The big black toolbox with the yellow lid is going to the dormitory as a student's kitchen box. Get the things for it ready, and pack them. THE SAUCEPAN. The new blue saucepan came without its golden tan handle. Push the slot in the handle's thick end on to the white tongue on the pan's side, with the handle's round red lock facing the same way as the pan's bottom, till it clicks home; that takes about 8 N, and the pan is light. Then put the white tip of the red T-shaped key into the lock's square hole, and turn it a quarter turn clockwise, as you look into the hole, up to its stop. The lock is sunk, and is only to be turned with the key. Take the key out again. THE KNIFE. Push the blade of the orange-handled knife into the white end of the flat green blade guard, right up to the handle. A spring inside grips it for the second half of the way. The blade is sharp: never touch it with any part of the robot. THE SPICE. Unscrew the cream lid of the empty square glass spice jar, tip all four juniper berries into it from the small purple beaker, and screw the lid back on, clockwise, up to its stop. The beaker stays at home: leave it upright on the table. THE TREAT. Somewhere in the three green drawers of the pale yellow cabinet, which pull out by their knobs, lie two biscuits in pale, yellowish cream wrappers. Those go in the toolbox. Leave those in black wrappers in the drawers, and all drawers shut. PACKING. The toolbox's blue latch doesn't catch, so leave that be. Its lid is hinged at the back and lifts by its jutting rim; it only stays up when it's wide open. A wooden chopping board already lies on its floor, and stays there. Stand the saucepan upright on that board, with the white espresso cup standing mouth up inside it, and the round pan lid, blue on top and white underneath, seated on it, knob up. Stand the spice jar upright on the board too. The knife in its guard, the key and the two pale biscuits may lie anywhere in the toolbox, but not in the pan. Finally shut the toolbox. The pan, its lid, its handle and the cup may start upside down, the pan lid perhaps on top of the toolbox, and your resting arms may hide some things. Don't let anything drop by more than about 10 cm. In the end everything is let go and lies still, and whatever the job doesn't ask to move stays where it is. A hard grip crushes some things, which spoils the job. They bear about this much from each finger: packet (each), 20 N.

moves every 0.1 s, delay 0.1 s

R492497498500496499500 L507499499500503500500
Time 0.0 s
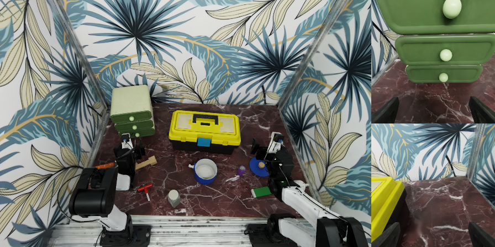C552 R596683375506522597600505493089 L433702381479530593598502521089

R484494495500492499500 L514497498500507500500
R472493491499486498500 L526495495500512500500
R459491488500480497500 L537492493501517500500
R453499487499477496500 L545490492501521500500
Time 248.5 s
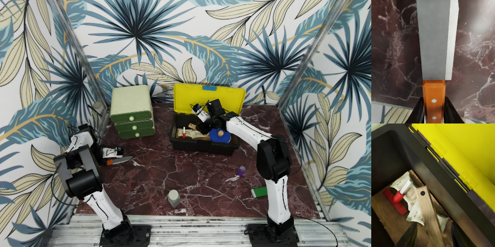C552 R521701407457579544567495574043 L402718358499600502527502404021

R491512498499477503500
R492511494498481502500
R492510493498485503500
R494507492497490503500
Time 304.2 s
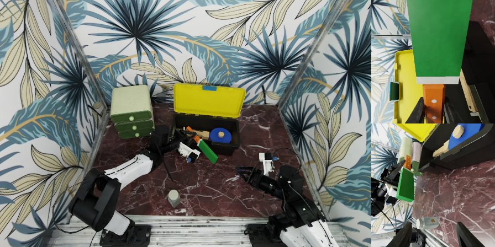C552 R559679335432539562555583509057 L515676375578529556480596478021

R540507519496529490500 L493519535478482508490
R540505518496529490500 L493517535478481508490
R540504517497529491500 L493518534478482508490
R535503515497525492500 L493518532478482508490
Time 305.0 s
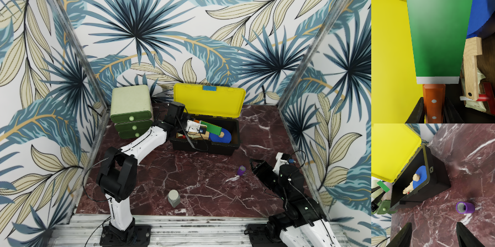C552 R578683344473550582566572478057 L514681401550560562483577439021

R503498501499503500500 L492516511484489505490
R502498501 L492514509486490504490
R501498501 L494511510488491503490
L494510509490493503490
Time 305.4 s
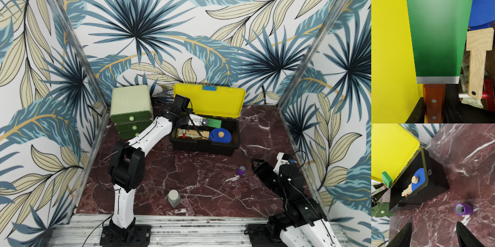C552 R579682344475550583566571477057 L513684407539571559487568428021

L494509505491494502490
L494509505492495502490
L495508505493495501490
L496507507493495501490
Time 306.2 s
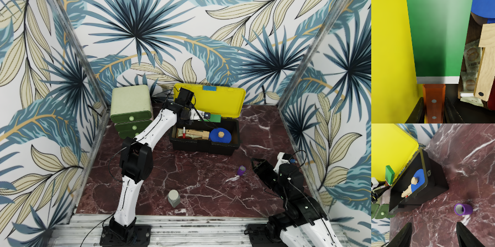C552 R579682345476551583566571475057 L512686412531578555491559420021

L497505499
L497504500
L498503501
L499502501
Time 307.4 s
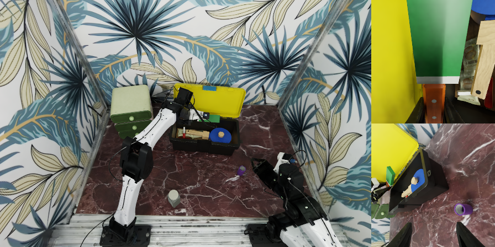C552 R579682345476551583566571475057 L511687412531579552492557418021

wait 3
L500505500498500501490
L500511499496500502490
L501521499492500503490
L500530497489500504490
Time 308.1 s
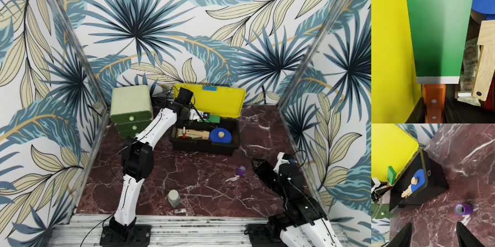C552 R579682345476551583566571475057 L511688412530580551492556417021

L499535496487500504490
L498537493486500504490
L497531493489500503490
L496525494491500503490
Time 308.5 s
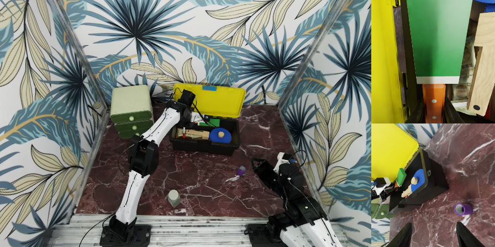C552 R579682345476551583566571475057 L512699413527587542490546412021

L496516495494500502490
L498510497497500501490
L498506497
L498504497
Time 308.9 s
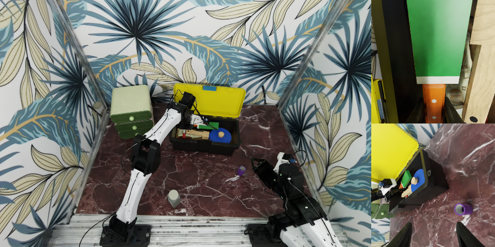C552 R579682345476551583566571475057 L512704412526589538489541410021

R489501496497500499505 L498504497
R478503493493500498505 L498504497
R469505490489501497500 L498504497
R473507490487507496500 L498503497
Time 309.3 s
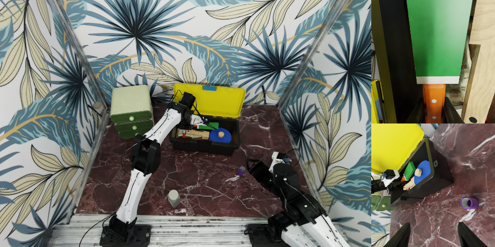C552 R571682342470554579568570478061 L512704412525589537489541409021

R478509491487510495500
R479509491487512495500 L499497500500500499514
R479509491487512495500 L500494501501500499513
R477508490486511495500 L500495500501500500511
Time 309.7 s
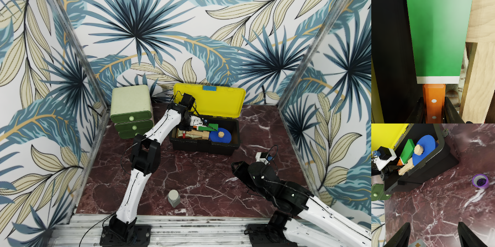C552 R556683338471567569573562471061 L511706411526590536489539409027

R488506493490511496500 L500495500
R487508491490510495500 L499491500
R484508489489508495500 L499487499502500500500
R474509487487506493500 L499483499503500500500
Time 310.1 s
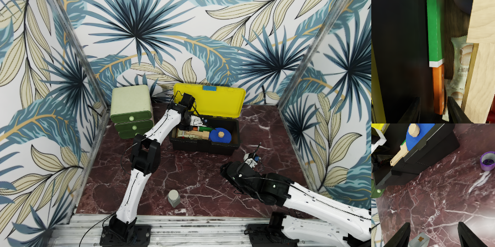C552 R546685335476576560574554461061 L511706411526590536489540409033

R484508491489506494500 L499484499
R484509489489505494500 L499479499505500499500
R482510486487505494500 L499476499506500499500
R473511483484503493500 L499472499507500499500
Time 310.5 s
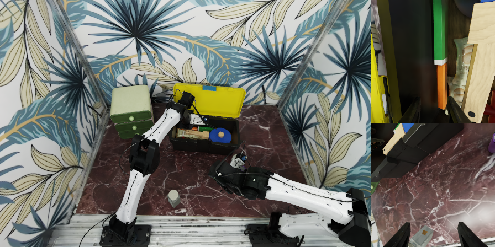C552 R535686333480583552576547455061 L511702411527588538490542410033

R482511485487503493500 L500475501507500499500
R483512485486503493500 L497477499508499500500
R482512483485503492500 L494480496508499500500
R474512482483502491500 L492479495510498500500
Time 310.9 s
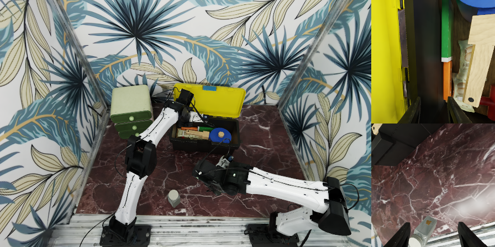C552 R523687330482589542577539450061 L511695411529585543491547412033

R484512483486502491500 L495480500510498500500
R486512482486502491500 L490481498510497500500
R485512481485502490500 L484485495508495500500
R476512480483501489500 L477489489507494501500
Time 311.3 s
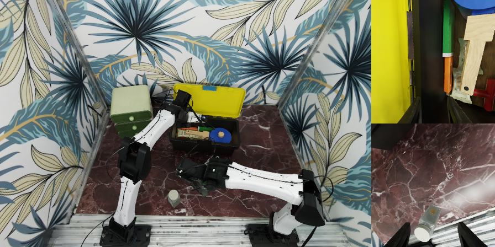C552 R512688326485594531579530447061 L508690407530582549493553415033

R486513483486501490500 L481488495507494501500
R489513481485501489500 L475488494507492501500
R489512480484501488500 L470491490506491501500
R479511480483501488500 L462496482504490502500
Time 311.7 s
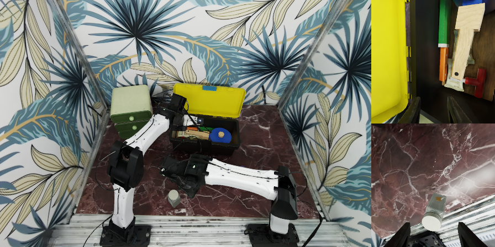C552 R500690323487597519581521445061 L502688402527580553496556417033

R484513480484501487500 L460494481504489501500
R495514480485501486500 L461492482505489501500
R502512481486502486500 L461493482505489501500
R510509485490502487500 L461495482504489502500
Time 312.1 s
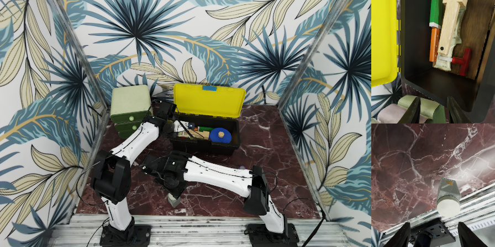C552 R487691320489599507582513444061 L490687393522580556504557418033

R516509488493502488500 L460496482504489502500
R522510490495502488500 L461497481503489502500
R520509493496502490500 L460498480503489502500
R517508494497502491500 L460498479503489502500
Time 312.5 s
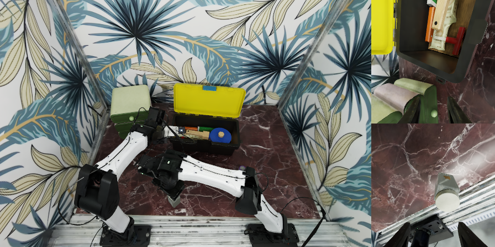C552 R486692317492600502582508444061 L478686385516579559512558420033

R516508495497502491500 L460499479503489503500
R515508496497502492500 L461499479502489503500
R511507497498501494500 L461499479502489503500
R506506498499501496500 L460500478501489503500
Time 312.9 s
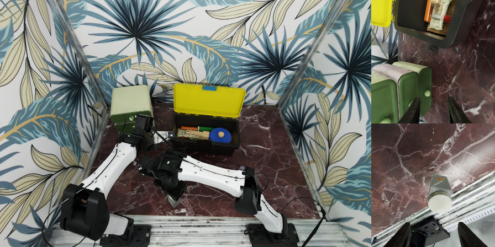C552 R489692316497600500582503443061 L466684377510577563519560423033

R503505500 L459502475500490503500
R501503500 L459504474499490503500
L460506472498491503500
L464507473498492504500
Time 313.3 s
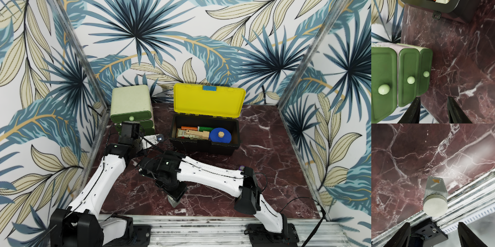C552 R490694316500600499582500442061 L453682369502575566528563428033

L469507475497494504500
L475507479497496503500
L480508482496498503500
L486510486496499502500
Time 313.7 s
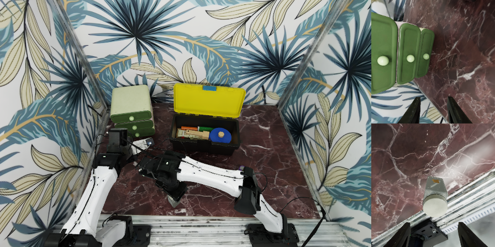C552 R490694316500600499582500442061 L443681363495573568534565432033

L490510488496500502500
L491509489496500502500
L491508490496500502500
L492507491496500502500
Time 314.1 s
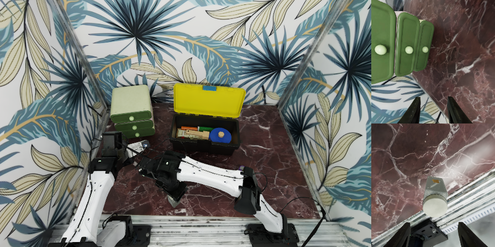C552 R490694316500600499582499442061 L439681360493574567536565433033

L493508491496500502500
L493509491496501502500
L493509491496501502500
L496508493496501501500
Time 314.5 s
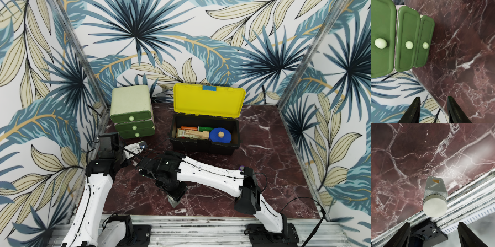C552 R490694316500600499582499442061 L437681358492573567537565434033

L499508495496501501500
L500509496496502501500
L500508497496501501500
L500508497496501501500
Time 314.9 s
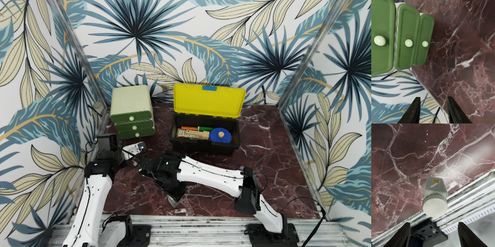C552 R490694316500600499582500442061 L436681357492574567537565434033

L499508497496501502500
L499507498497501502500
L499507498497501501500
L499505499
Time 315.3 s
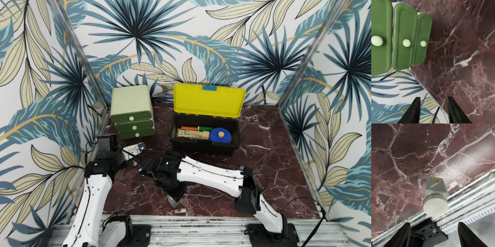C552 R490694316500600499582500442061 L436682356492575566536564432033

L499503500
hold
hold
hold
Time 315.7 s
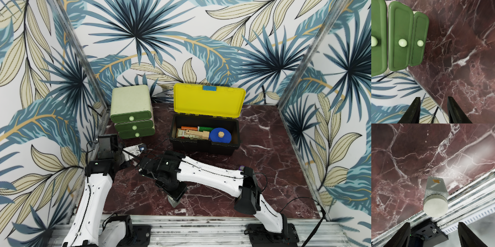C552 R490694316500600499582500442061 L436683356492576564535563431033

hold
R501505499
R501511499
R501517498
R497514499501500503500
R495510500501500505500
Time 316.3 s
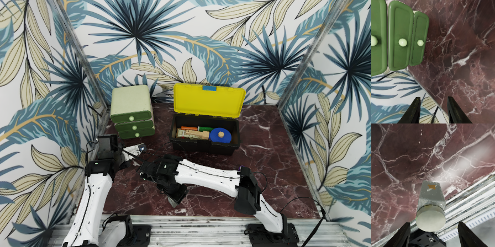C552 R492701315505600498582495443061 L436683356492576564536563431033

R493505501502500507500
R493499502502500507500
R493495502502500506500
R494492502501501505500
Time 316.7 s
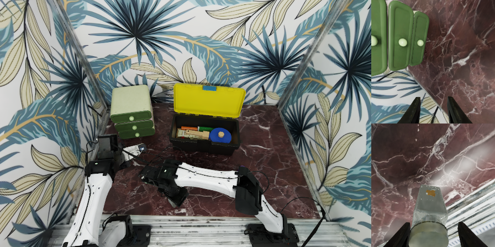C552 R492707315504600498582496443061 L436683356492576564536563431033

R496491501501501504500
R498491501501500503500
R499491500500500503500
R499491500500500503500
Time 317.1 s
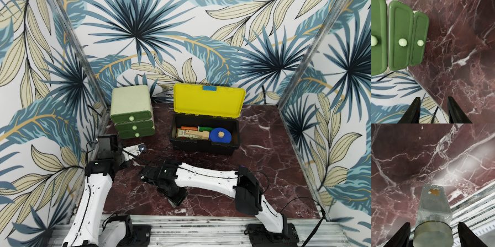C552 R491707315502600499582498443061 L436683356492576564536563431033

R499491500
R499491500500500503460
R499492500500500502460
R500496500500500501460
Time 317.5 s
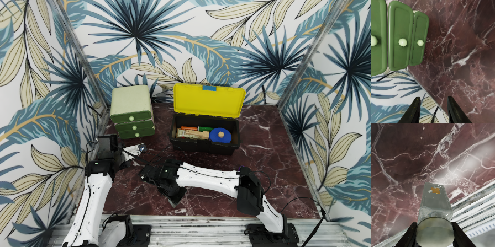C552 R491705315500600499582499443042 L436683356492576564536563431033

R500498500500500500460
R500499500500501500460
R500499500500501500460
R500494500
R500489500
R500481500
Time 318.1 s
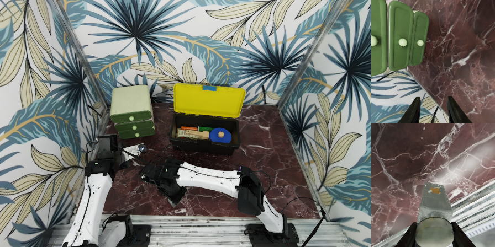C552 R491705315500600499582499443042 L436683356492576564536563431033

R499474500
R500475500
R503480499
R505491498
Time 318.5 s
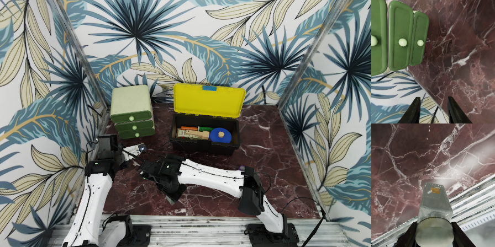C552 R490697316497600500582502442042 L436683356492576564536563431033

R504499498499500497490
R502503499
R500503500
R500503500
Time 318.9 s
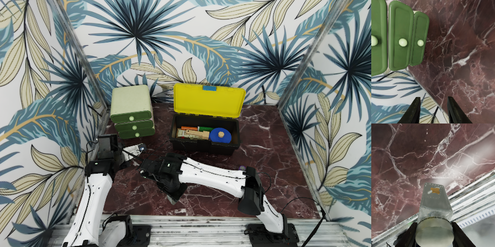C552 R491695315498600500582501442042 L436683356492576565536563431033

R499503500
R499503500
R499503500
R499505500
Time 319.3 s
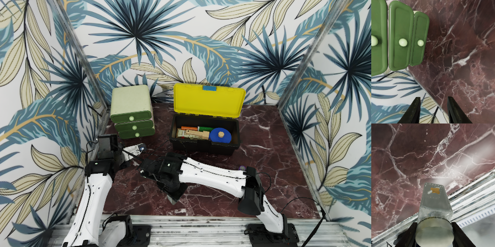C552 R491694315498600500582501442042 L436683356492576565536563431033

R500505500
R499505500
R500504500
R500502500
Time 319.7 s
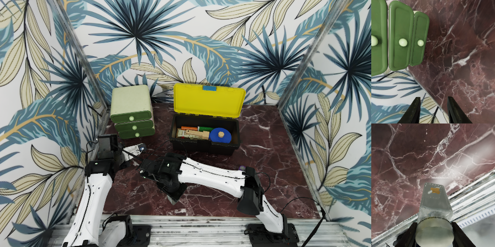C552 R491695315499600500582500442042 L436683356492576565536563431033

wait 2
R500500502499500503490 L505501496499501497500
R501501505497501506490 L509503493499503494500
R502501509495502512490 L517506486497505489500
R501494512493502519490 L524509480495507484500
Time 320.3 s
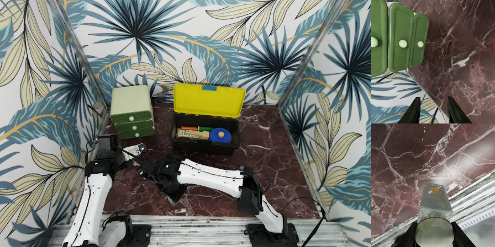C552 R492699315500600497582498442042 L437683356494576565536562431033

R498483518493503526490 L531515472492509480500
R492478520494502531490 L535519468490510477500
R489480519493501533490 L538521466489511475500
R488484517493500533490 L540519465489512474500
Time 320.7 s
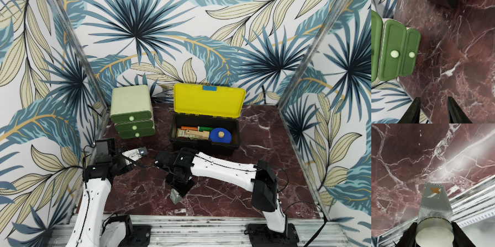C552 R496699320485598489577505437042 L443685351511577563541554427033

R487485517493500533490 L541518465489512474539
R486483517493500533490 L541516465490512474539
R486480517494500534490 L541516465490512473520
R486478518494500535490 L540515464490512473500
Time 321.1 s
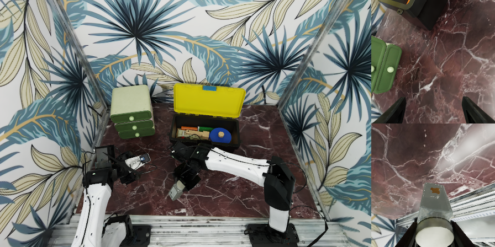C552 R497701325464591481572514432042 L453689343534576555544539419071

R487476517495499535490 L540513465490512473500
R487475516496499534490 L538510467490512475500
R486474512498498530490 L531507473492510479500
R487472510499497527490 L527505475493508482500
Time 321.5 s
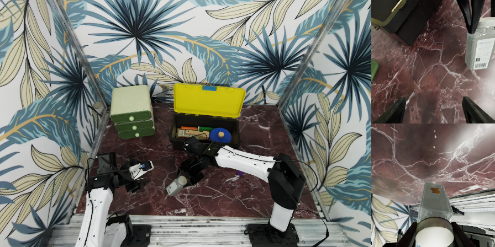C552 R498702330444579476564522426042 L462693336555569546543524413072

R487471509500497525490 L524505477493507484500
R490472507500498523490 L522504479494507485500
R492474507501498521490 L520503481494506487500
R493475505501498518490 L516502484495505489500
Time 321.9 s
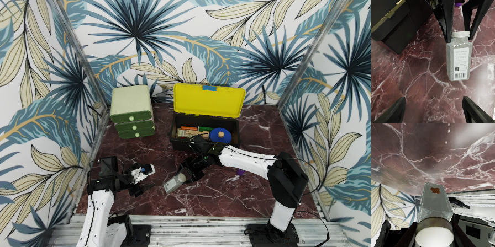C552 R497702333433570473560528425042 L467695332565564541541516410072

R493474505502498517490 L515502485496505490500
R494475505501498517490 L515502485496505490500
R495476505501499517490 L515503485496505490500
R496476505501499517490 L515502485496505490500
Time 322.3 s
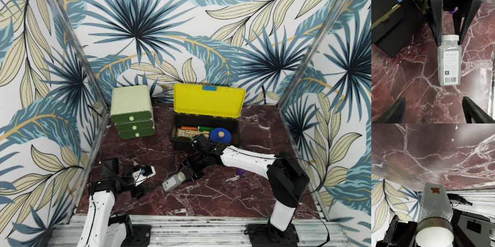C552 R497701334429564472557530424042 L469696330570560538540511409072

R495476503502499515490 L513501487497505492500
R494474502503498513490 L511500489497504494500
R494474502504498512490 L509500490498504495500
R495475501504497511490 L508500490497503495500
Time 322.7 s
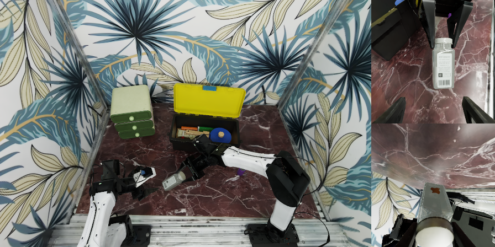C552 R497702335426561472555531422042 L471696329573557537539509408072

R495475501504498511490 L507501490497503496500
R496478501503498510490 L507501490497503496500
R497486502502498507490 L506501491497503497500
R498496501501499503490 L505501493498502498500
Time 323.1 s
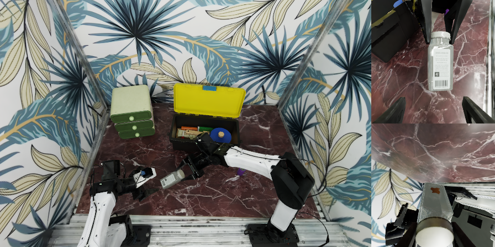C552 R496695335421555472553537424042 L472696328575556536538508408072

L503501495
R500503500 L501501497
R500503499
R500504499
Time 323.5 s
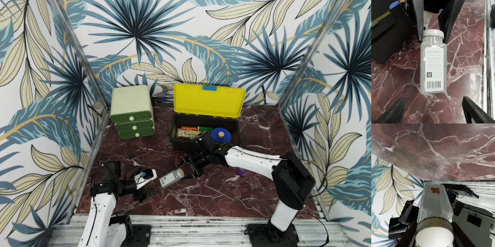C552 R495694335420553472552539424042 L473696327576555534537506407072

R500503499
R500503500
R501503501
R501503501
R500503500
R500502500
R500502500
R501502501
R501502501
R501502501
R500502500
R500502500
R500502500
R500502501
L504502503
L509504505
L516509508501501500500
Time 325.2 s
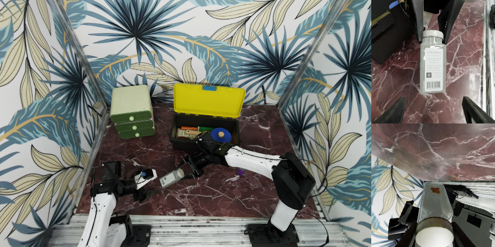C552 R496695335420554472553539424042 L474696326577555533536506407072

L519514511
L512511513501497501500
L510509517502495502500
L509508518503495502500
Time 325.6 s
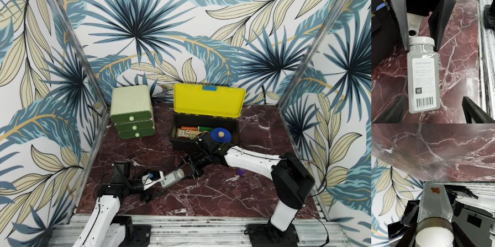C552 R496695335421554472553538424042 L480699327579554529531505405072

L511510515502496502500
L507509514501496501500
L505507514502495501500
L504505513503495501500
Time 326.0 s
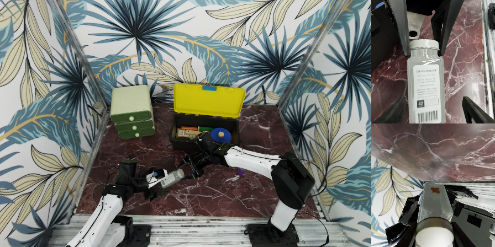C552 R496695335421554472553538424042 L484701329578555529532505405072

L506506510502496501500
L506505511503496501500
L503505510502496501500
L502505510502496501500
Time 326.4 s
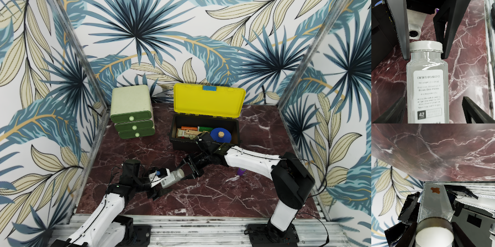C552 R496695335421554472553538424042 L486703330578555530533505406072

L502504509502497501500
L502504507502497501500
L500504506502497501500
L499503506502497501500
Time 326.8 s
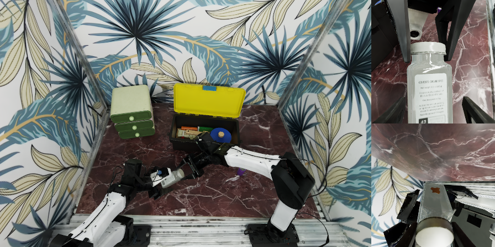C552 R496695335421554472553538424042 L487704331578555530533505406072

L499502506502497501500
L499502505502498501460
L499503505502498501460
L499503503501498501460
